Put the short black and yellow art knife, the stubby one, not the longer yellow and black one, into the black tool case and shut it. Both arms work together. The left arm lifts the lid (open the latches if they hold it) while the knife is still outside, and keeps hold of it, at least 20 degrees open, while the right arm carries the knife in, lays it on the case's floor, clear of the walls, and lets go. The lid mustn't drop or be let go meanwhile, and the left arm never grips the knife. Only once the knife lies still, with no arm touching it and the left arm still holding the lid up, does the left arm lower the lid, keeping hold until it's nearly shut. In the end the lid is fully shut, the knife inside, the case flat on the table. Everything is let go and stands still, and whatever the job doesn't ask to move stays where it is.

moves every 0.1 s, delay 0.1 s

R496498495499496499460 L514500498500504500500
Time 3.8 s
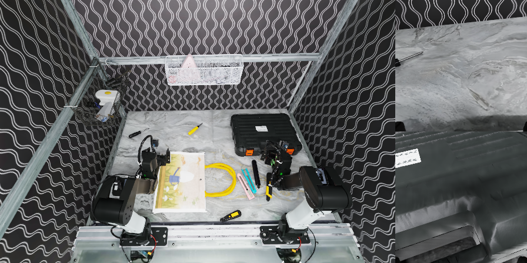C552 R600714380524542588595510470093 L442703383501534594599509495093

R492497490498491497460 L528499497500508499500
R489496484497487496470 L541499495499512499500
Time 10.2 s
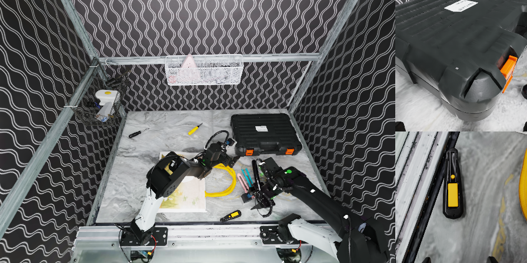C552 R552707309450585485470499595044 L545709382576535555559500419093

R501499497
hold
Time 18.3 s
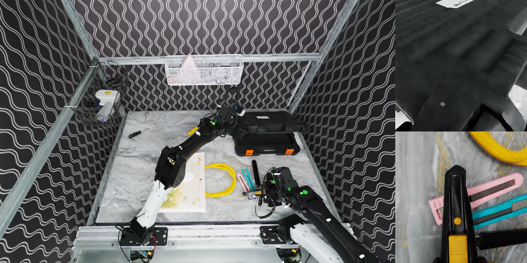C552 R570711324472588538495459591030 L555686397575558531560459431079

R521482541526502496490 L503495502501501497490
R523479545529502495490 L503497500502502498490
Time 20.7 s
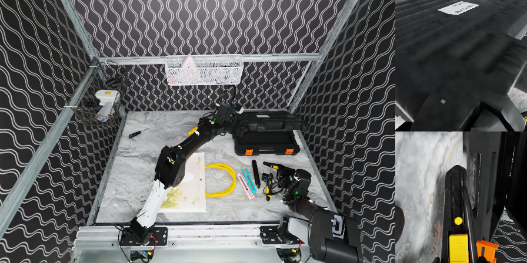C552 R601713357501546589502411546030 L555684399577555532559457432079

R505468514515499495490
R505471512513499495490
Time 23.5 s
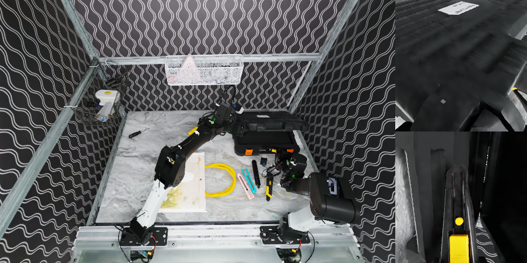C552 R603707379501536593496407536029 L555684399577555532559457431079

R500496544
R500495533
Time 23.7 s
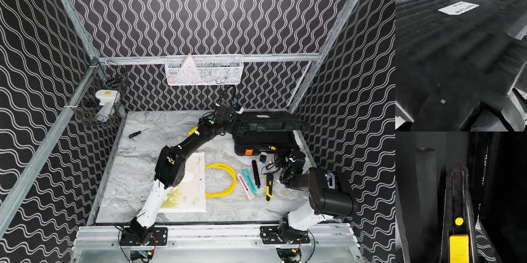C552 R603707384500536593496407536029 L555684399577555532559457431079

R500498530499501500490
R500503527495500500490
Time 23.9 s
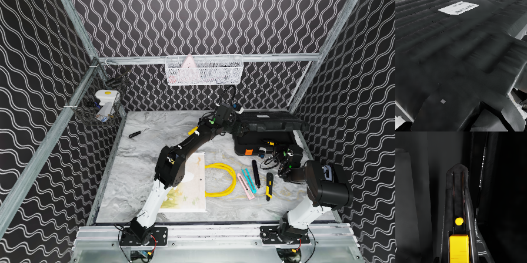C552 R603707390500535594495406535029 L555684399577555532559457431079

R500508530492499499490
R499511519492500499490
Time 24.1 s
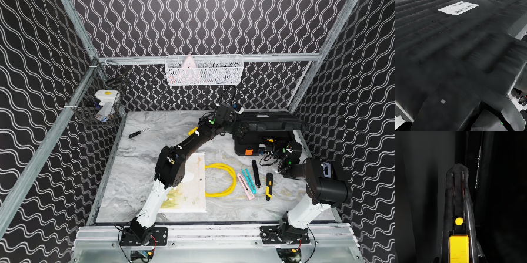C552 R603706395500535594495407535029 L555684399577555532559457431079

R498519509486499498490
R497524504482498497490
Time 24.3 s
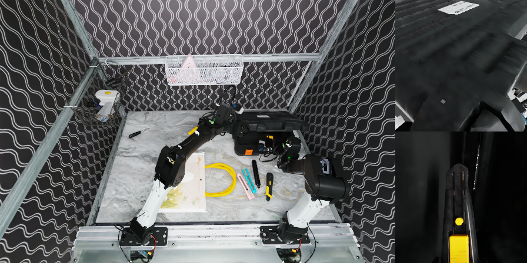C552 R604706399500538593494408538029 L555684399577555532559457431079

R498525505481498497490
R498521503485498497490
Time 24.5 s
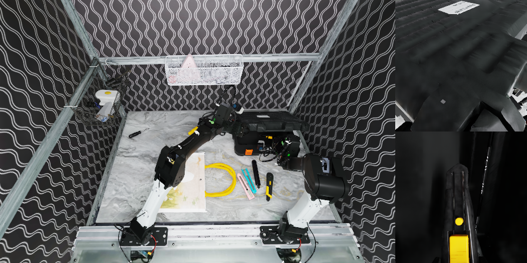C552 R604707401500544590492410543029 L555684399577555532559457431079

R497523499485499497490
R497523497486498498490
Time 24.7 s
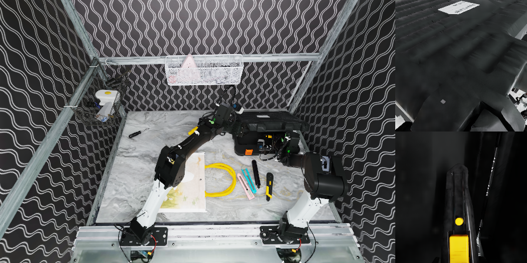C552 R604709402500548587491413548029 L555684399577555532559457431079

R497521500486498497490
R497518501487498497490
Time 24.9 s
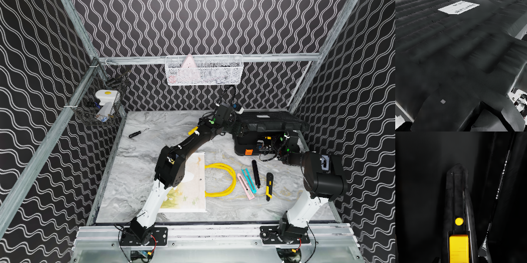C552 R604711402500553585489416553029 L555684399577555532559457431079

R497518501487499497490
R497517499488499498490
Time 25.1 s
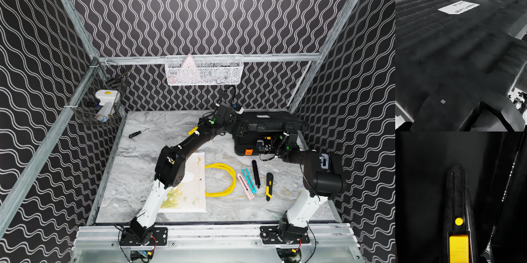C552 R604712403500557582488419557029 L555684399577555532559457431079

R497515497490499499490
R498513495493499499490
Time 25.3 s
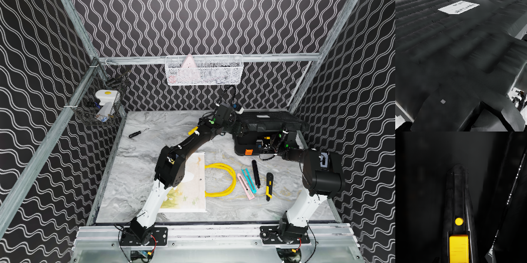C552 R604714404501560580486421560029 L555684399577555532559457431079

R498510496495499499490
R498510496495500500490
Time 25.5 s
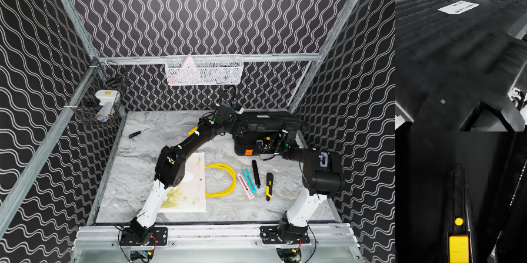C552 R604714404501561579486422561029 L555684399577555532559457431079

R498510496495500500490
R498510496495500500490
